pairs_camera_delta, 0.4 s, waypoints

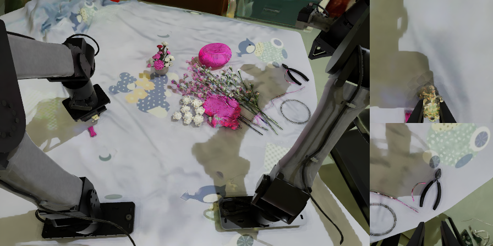R 395 -214 660, -14 29 95, 64 -70 30, 23. L -270 -23 643, -17 39 91, 76 -53 37, 20. Camera 562, 2 -52 -85

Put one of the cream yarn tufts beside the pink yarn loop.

R: position x=+0 y=+0 z=+0 rotation rx=-0.4 ry=+0.2 rz=+0.6 grip=-1 | L: position x=+3 y=-1 z=+1 rotation rx=+1.1 ry=+1.1 rz=-0.4 grip=-4
